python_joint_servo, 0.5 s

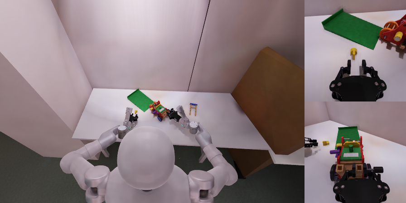R joints 36 41 -49 -77 50 4 20, 604 -128 79, 70 68 -22, 69 -73 -2, 18. L joints -46 48 72 -97 -75 9 34, 588 167 42, 88 -19 -43, -21 -98 1, 29. Camera -122 -31 1109, 63 4 -78, 4 -100 -1
right.servo_j([0.632, 0.723, -0.860, -1.345, 0.869, 0.061, 0.346])
right.gripper.move(0.018)
left.servo_j([-0.809, 0.834, 1.263, -1.685, -1.305, 0.163, 0.597])
left.gripper.move(0.029)

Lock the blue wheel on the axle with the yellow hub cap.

right.gripper.move(0.004)
left.servo_j([-0.817, 0.811, 1.262, -1.647, -1.300, 0.170, 0.600])
left.gripper.move(0.027)
